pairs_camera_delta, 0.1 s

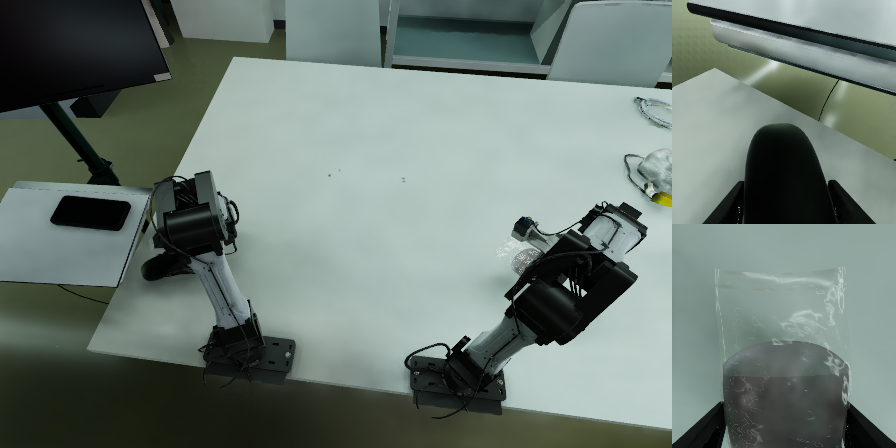R 467 101 845, -10 33 94, 74 -61 29, 79. L -425 97 911, -88 46 15, -38 -84 38, 59. Camera 858, -1 -56 -83

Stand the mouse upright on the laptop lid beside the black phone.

R: position x=+35 y=+20 z=-14 rotation rx=+0.0 ry=+3.7 rz=+5.4 grip=-41 | L: position x=+28 y=-9 z=-39 rotation rx=-1.0 ry=+4.2 rz=+1.9 grip=-41
